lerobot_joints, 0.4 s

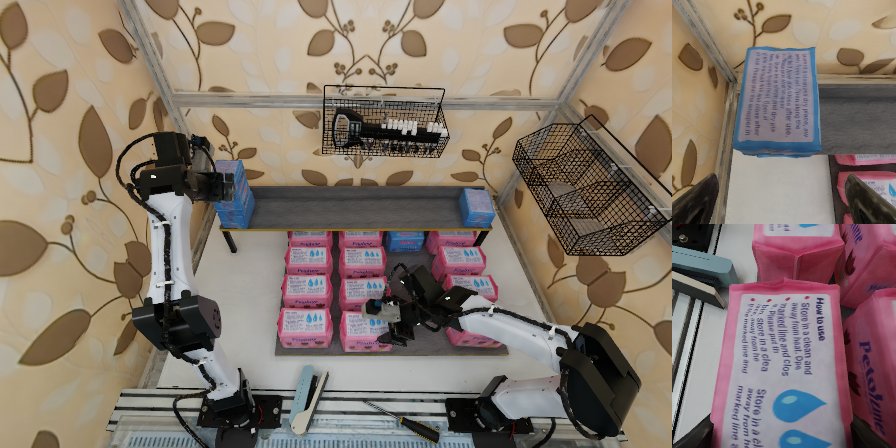R joints 40 79 44 -26 -31 -42, 181 -36 97, -2 68 -74, 100 2 -1, 69. L joints 15 102 122 -66 11 10, 444 389 348, 71 1 -70, 0 -100 0, 92. Camera -123 69 882, 64 1 -77, 1 -100 0
{"right_j1.pos": 40.4, "right_j2.pos": 78.5, "right_j3.pos": 44.4, "right_j4.pos": -25.9, "right_j5.pos": -31.2, "right_j6.pos": -41.7, "right_grip.pos": 75, "left_j1.pos": 15.2, "left_j2.pos": 101.6, "left_j3.pos": 122.3, "left_j4.pos": -65.9, "left_j5.pos": 10.6, "left_j6.pos": 10.1, "left_grip.pos": 99}

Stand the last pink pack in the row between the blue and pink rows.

{"right_j1.pos": 40.4, "right_j2.pos": 78.5, "right_j3.pos": 44.5, "right_j4.pos": -25.9, "right_j5.pos": -31.2, "right_j6.pos": -41.7, "right_grip.pos": 29, "left_j1.pos": 15.3, "left_j2.pos": 102.8, "left_j3.pos": 121.9, "left_j4.pos": -64.8, "left_j5.pos": 10.3, "left_j6.pos": 10.1, "left_grip.pos": 100}
